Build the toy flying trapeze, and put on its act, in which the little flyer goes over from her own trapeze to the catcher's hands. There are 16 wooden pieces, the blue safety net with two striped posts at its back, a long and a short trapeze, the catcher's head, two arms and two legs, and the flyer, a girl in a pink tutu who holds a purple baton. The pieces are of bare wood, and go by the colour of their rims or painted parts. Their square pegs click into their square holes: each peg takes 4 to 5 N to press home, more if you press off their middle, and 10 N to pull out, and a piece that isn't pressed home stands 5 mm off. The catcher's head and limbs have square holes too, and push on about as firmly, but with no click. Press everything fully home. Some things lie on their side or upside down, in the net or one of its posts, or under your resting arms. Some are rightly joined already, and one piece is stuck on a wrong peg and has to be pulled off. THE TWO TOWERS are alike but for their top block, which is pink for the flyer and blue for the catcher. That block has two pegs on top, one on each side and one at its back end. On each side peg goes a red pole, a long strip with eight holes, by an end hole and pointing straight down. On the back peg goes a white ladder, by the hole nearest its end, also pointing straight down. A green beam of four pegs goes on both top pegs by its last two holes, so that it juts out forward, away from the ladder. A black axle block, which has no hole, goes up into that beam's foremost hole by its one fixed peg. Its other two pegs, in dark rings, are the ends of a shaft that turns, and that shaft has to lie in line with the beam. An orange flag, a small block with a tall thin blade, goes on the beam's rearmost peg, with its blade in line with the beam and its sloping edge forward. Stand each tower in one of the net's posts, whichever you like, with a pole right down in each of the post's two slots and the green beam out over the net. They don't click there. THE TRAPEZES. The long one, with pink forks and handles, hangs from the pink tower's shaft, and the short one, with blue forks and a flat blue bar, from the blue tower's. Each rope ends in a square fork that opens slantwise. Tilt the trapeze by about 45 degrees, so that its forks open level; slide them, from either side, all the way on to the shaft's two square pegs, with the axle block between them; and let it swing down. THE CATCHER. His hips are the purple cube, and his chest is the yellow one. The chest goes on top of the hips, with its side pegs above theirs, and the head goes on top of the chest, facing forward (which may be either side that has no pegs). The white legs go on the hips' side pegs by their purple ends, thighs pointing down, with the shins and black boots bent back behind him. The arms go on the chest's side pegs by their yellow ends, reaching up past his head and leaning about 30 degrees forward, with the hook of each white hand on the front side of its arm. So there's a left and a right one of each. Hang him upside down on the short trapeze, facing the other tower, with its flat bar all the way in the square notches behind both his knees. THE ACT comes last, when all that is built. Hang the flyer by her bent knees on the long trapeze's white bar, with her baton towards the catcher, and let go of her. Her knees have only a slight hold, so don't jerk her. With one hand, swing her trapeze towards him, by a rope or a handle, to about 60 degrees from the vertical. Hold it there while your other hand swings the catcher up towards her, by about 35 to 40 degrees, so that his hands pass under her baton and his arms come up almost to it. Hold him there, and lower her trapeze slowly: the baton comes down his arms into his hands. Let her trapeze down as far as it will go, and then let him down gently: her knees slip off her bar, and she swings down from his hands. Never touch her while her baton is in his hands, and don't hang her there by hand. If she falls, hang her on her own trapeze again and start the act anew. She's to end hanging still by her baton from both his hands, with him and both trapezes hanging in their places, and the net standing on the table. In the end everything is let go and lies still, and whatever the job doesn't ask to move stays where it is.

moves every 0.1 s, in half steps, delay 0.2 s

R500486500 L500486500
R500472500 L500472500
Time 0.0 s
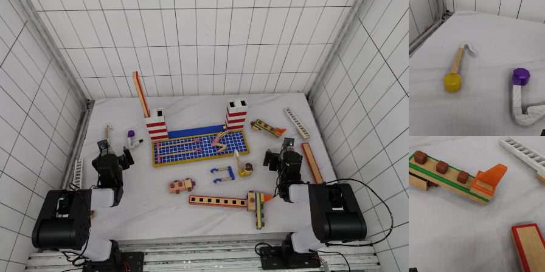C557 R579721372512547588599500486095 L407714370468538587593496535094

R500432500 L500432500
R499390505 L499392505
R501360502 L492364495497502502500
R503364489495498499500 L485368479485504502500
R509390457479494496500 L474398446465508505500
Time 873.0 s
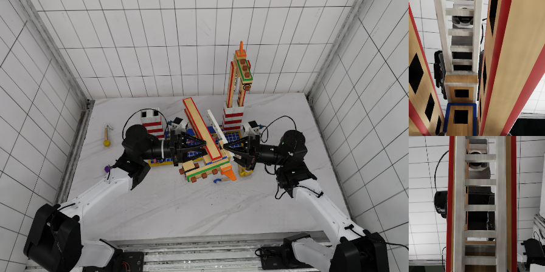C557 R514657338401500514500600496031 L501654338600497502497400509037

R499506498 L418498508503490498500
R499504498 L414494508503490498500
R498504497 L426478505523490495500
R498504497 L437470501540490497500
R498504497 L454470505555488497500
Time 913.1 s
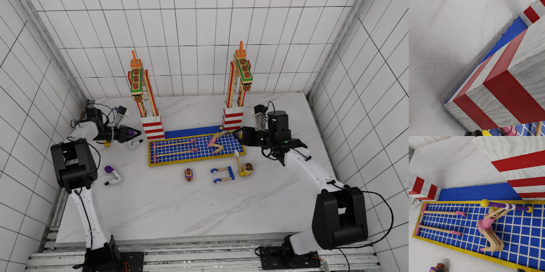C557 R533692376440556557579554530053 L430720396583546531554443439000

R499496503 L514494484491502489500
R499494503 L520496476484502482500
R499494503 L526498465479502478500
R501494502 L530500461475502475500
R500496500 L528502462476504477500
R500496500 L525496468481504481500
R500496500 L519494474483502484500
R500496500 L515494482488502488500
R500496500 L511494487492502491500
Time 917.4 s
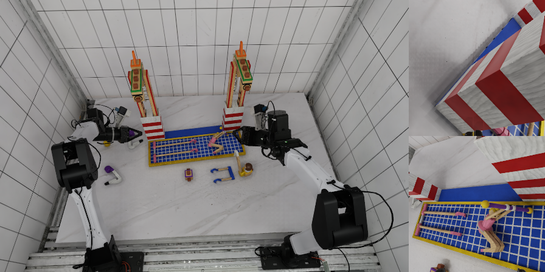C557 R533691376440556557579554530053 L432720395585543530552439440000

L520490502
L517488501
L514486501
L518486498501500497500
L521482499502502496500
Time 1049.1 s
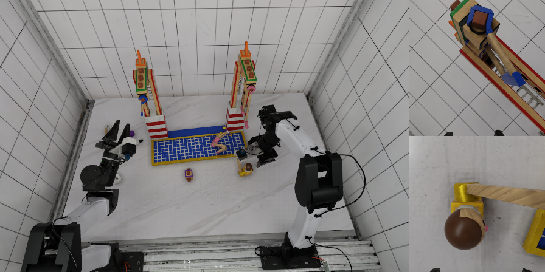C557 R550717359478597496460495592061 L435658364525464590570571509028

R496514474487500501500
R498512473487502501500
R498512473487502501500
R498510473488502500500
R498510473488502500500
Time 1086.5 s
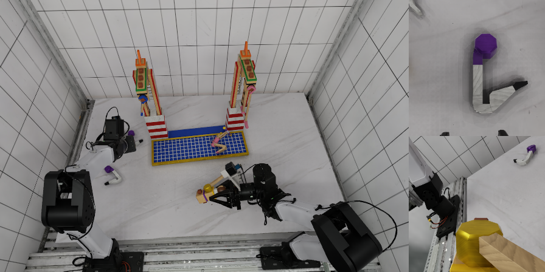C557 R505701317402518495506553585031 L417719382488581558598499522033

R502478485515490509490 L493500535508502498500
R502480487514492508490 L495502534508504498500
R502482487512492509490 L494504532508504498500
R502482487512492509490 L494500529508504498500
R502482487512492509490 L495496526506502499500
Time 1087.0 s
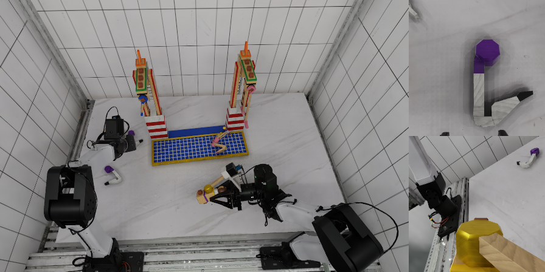C557 R505700317402517495504551586031 L416722385489581558598498522033

R502482487511494507490 L497492523506504499500
R503484489511494507490 L497492523506504499500
R503484489511494507490 L498494520506504499500
R503484489511494507490 L498494520505502497500
R503484489511494507490 L498494520505502497500
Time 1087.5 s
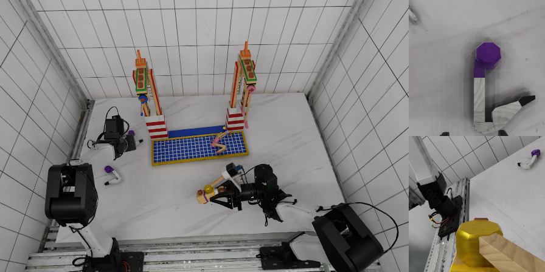C557 R505700317401516495503551586031 L416722385489580559598498522033

R501484490511494507490 L498494520505502497500
R501484490509494506490 L498494520505502497500
R500488493508496505490 L497494518505502497500
R500490496507496503490 L497494518505502497500
R500492496505496504490 L498494515
R500494496 L498496513
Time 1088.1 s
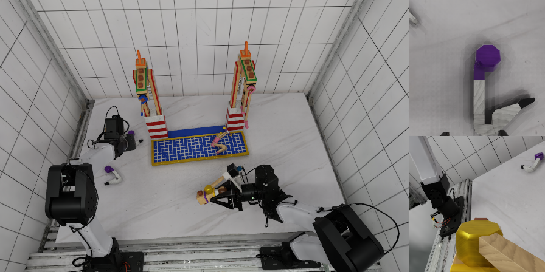C557 R505699316401514493501548588031 L416722386489580559598498522033

R500494496 L498496513
R501496497 L498496513
L498496513
L498496513
L497496511
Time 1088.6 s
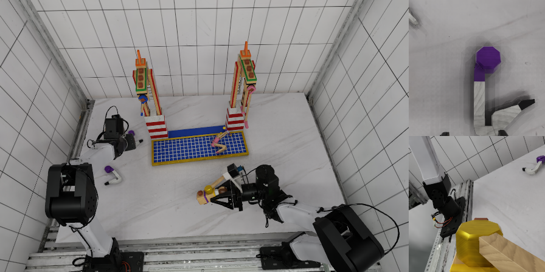C557 R505698316401513493500547588031 L416721387489580560598497522033

L498496508
L500498504
hold
hold
hold
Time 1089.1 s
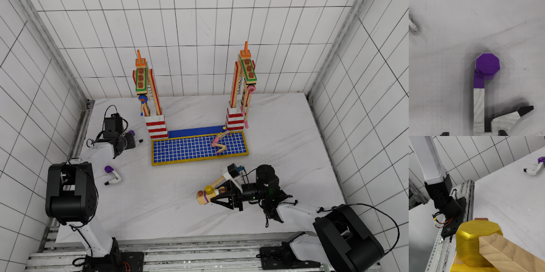C557 R505697315401513492499546589031 L415721388490579561598496522033

hold
hold
L500508507
L498518515
L496530524
L496534524
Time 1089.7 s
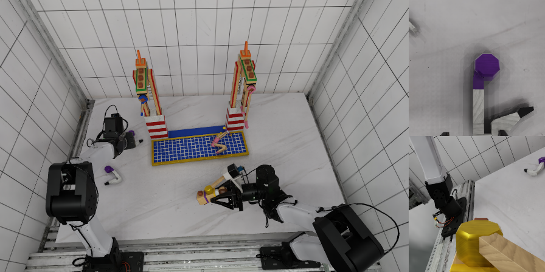C557 R505698315401513492499546589031 L415723389490579561598496521033

L495526522
L495518519
L495512519
L497506514
L496508512
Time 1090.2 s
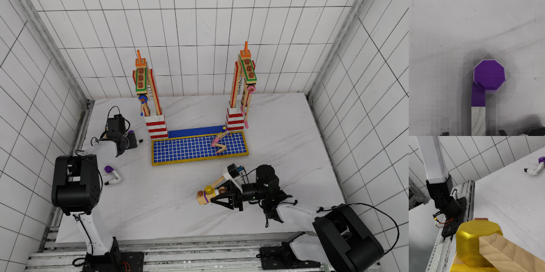C557 R505698315401513492499547589031 L415729393490579560598497521033

L497508511
L497512511
L497514511
L496516509
L495510508
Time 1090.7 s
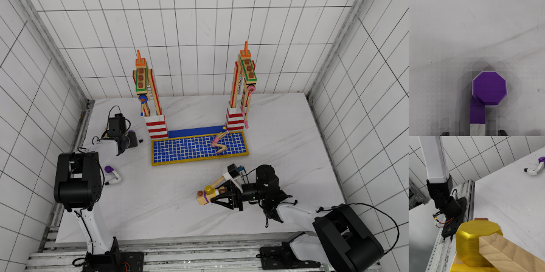C557 R505698315401513492499547589031 L415731395490579561598496521033

L496504505
hold
hold
hold
hold
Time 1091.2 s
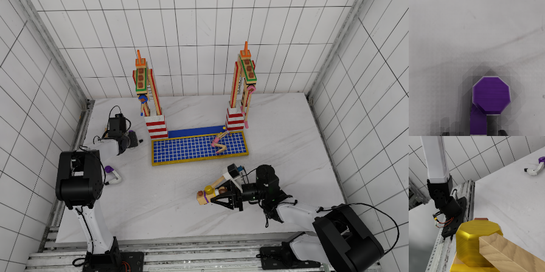C557 R505698315401513492499547589031 L414731396490579561598496521033

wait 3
L501502497500500500466
L501502497500500500466
L501502497500500500487
L501504497500500500490
L501502497500500500490
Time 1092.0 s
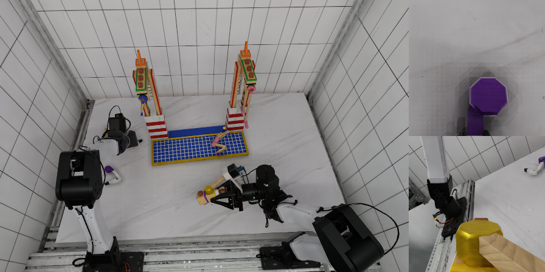C557 R505698315401513492499547589031 L414731396490579561598496521010

L501502497500500500490
L501490497
L500476496
L503438489
L505398481
L518378449495506496490
L533368424492508491490
L548408405485514488490
L557454397477518486490
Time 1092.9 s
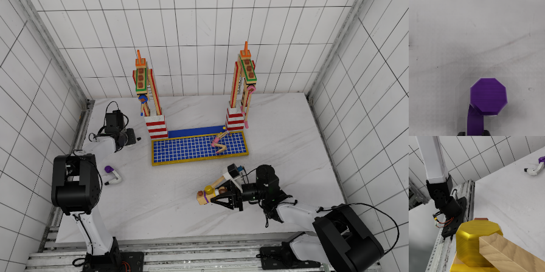C557 R505698315401513492499547589031 L415715391492580560598495519010

L561494392472522484490
L568522388466526483490
L570524389468530482490
L565514404475528482490
L570506408479532480490
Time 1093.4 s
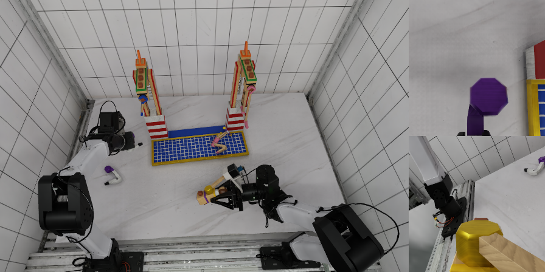C557 R505698315401513492499547589031 L423713377505587550599488510010

L574504410480536479490
L564502424484532482490
L569500421485536479490
L574498417486542478490
L583492414487548475490
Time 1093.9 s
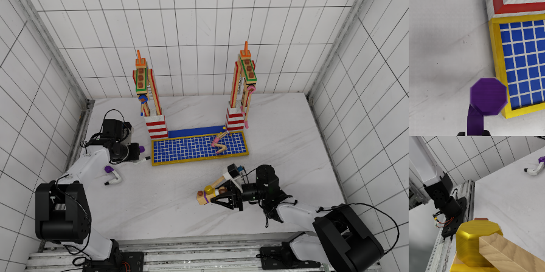C557 R505698315401513492499547589031 L433715365522590538597478495010

L588488414489550471490
L585480417493552469490
L584476418495552468490
L582466424499552468490
L583460426502552466490
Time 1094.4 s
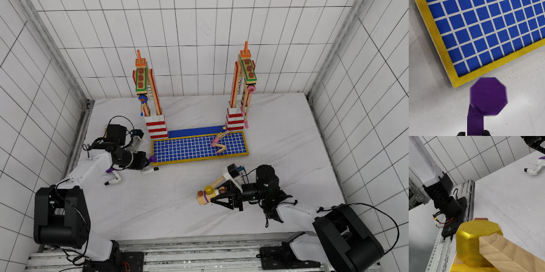C557 R505698315401513492499547588031 L446715355544586526588463471010

L580454428504550465490
L578452429506550464490
L577446430509548462490
L575440431511548460490
L573434432513546459490
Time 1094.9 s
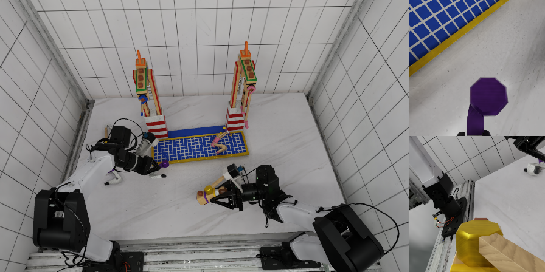C557 R505698315401513492499547588031 L458709347564575515569452446010

L573432432513546459490
L570428431515544460490
L569424432517542459490
L566422432519542458490
L565422430520542455490
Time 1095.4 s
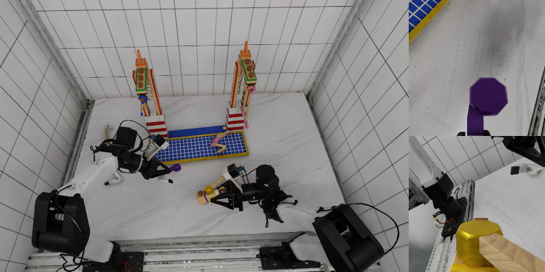C557 R505698315401513492499547588031 L470700340580560504543448426010

L564432428518540456490
L558442427517536459490
L545454435512530467490
L536470443509522473490
L528480450507518477490
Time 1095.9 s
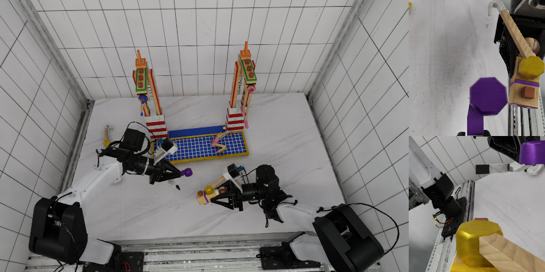C557 R505698315401513492499547588031 L481691332590543492516452414010

L525490449505516481490
L522488456501514483490
L521486461500512484490
L516484465499510487490
L513488464497508488490
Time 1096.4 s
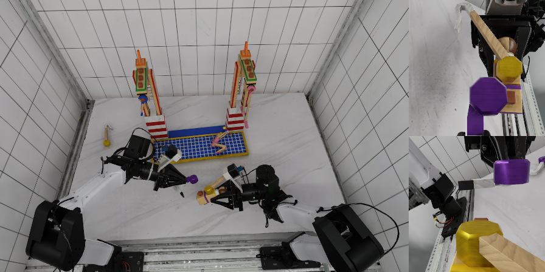C557 R505698315401513492499547588031 L485693327592537488506456410010

L511490465496506490490
L510494463495506491490
L509492469495506491490
L507488473496506493490
L504486476496506493490
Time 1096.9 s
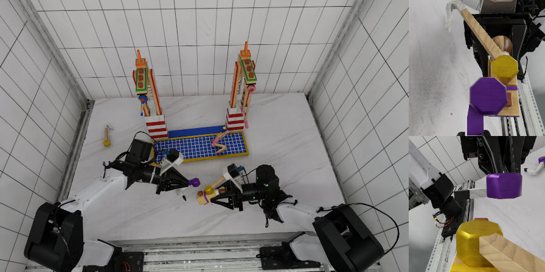C557 R505698315401513492499547588031 L487694325593535488505457410010

L503486475494506494490
L505486474494506494490
L502486473494506494490
L502486473494506494490
L502486473494506494490
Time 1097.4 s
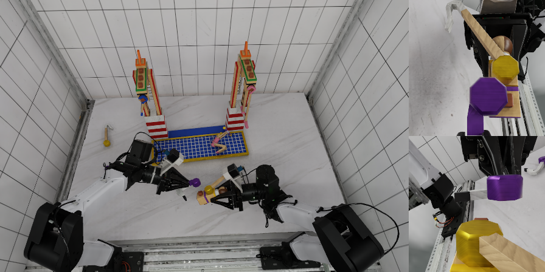C557 R505698315401513492499547588031 L487694326593535488505457410011

L504486472494506494490
L504486472494506494490
L502488473494506494490
L502488473494506494490
L502488473492506495490
L501488471492506495490
L503484456489510493490
L504480446485512491490
L505478436481514488490
L503480444482512490490
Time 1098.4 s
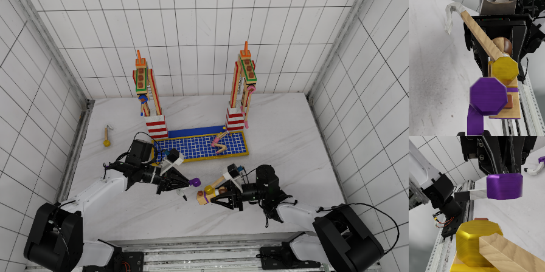C557 R505698315401513492499547588031 L487693324593534487503457410010

L502482454484510493490
L501484464487508494490
L500490474491506496490
L500490481493506497490
L499492487496504498490
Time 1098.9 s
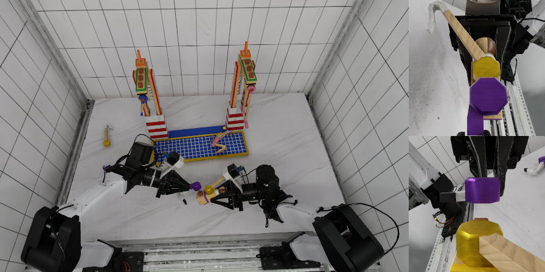C557 R505698315401513492499547588031 L487692322593532485501454411011

L500494493497502499490
L501496497500502500490
L501498502502500499490
hold
L500494500
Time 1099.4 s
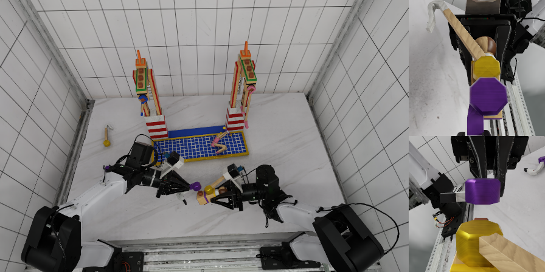C557 R505698315401513492499547588031 L487693322593532484501454411011

L500494496
L500496496
L499496494
L499496494
L499496494
L499496494
L499496494
L499496494
L499496494
L499496494
L499496494
L500496496
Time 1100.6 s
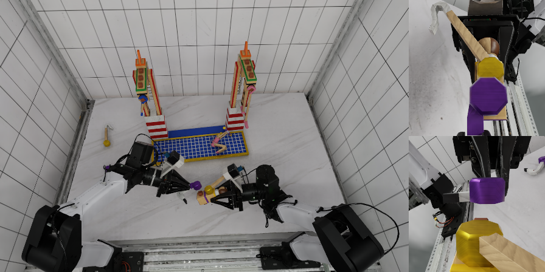C557 R505698315401513492499547588031 L488693322593532485501455411011

L500494496
L500494496
R498500504503502501490 L499496498
R495498508505502504490 L498500501500500500490
R494496509506502506490
R492492510507502507490
R493486507507502507490
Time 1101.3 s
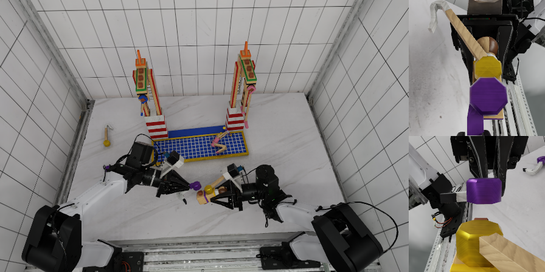C557 R505699316401513493500547588031 L487693322593533485502454411011

R494482506506502506490
R496482505505500504490
R495482503505500504490
R495482503505500504490
R495480503505500504490
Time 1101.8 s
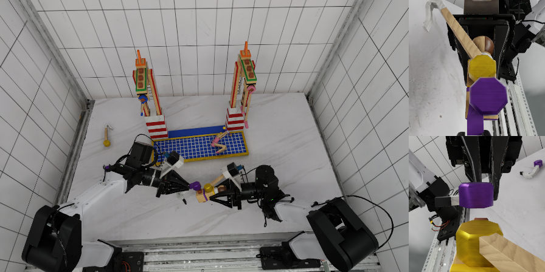C557 R505698317401511494500546589031 L487693322593533485502454411011

R495480503507498503490
R495480503507498503490
R495480503507498503490
R495480503508498505490
R495478503508498505490
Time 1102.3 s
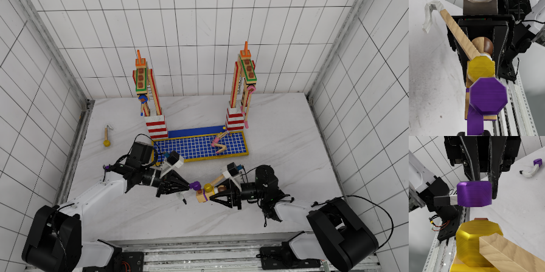C557 R505699317401512494501547588031 L487693322593533485502455411011

R495478503508498505490
R495478503508498505490
R495478503508498505490
R495478503508498505490
R495480503508498505490
R496484500507498503490
R497488499
R498492497
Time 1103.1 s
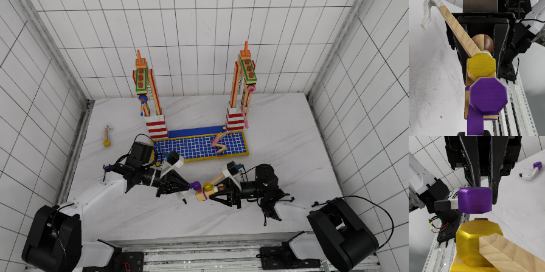C557 R504697318401511495500546589031 L487693322593533485502455411011

R498494497
R498498497
R498498497
R498498497
R498498497
R498498497
R498498497
R498498497
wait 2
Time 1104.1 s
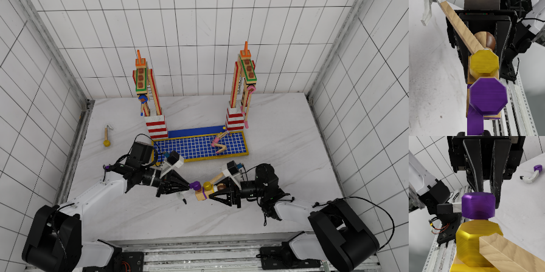C557 R504696318401510494500545589031 L487693322593533485502455411011

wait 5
R500498500
R498496501
R498496501
R498496501
R498498501
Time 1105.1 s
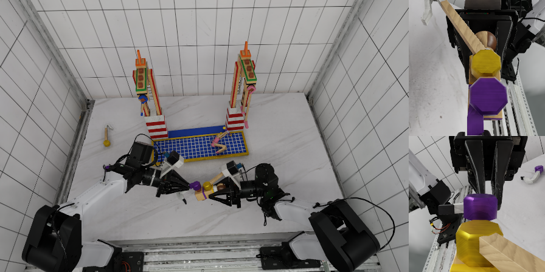C557 R504695318401510494499544590031 L487693322593533485501455411011

R497498499501500502490
hold
R498498501
hold
hold
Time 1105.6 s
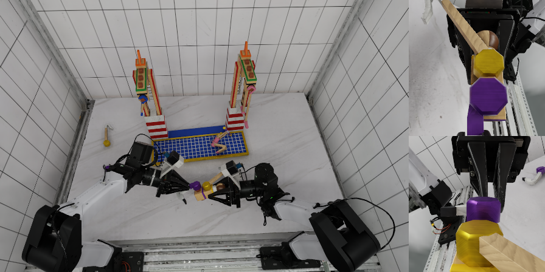C557 R503695318401510493498544590031 L487693322593532485501454411011

R499494505 L500504500
R498490508505502504490 L499508498498500504490
R499488510505502504490 L500510496
R497486511508502505490 L500512496496500505490
R499486510505502504490 L498514497499498505490
R499488510505502504490 L498514497499498505490
R500494507502502503490 L499510498500498504490
R500498504500502500490 L500504500501500502490
R501504502497500499490 L499500503
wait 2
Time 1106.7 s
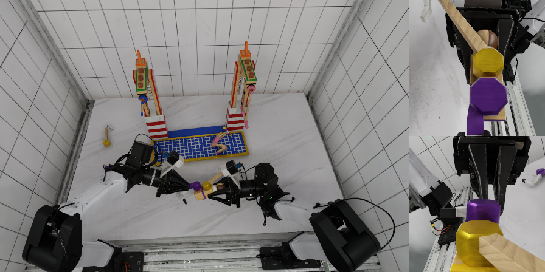C557 R503695318401510493498543590031 L487693322593532484501454411011

hold
L500504500
hold
R499504503
hold
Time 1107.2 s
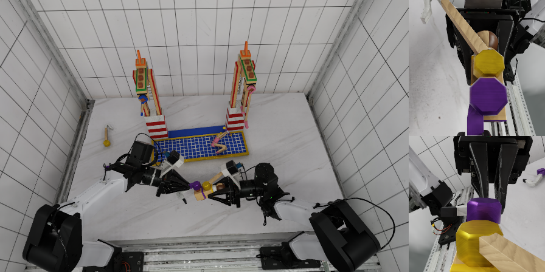C557 R503695318401510493498543590031 L487692322593532484501454411011

hold
hold
hold
hold
hold
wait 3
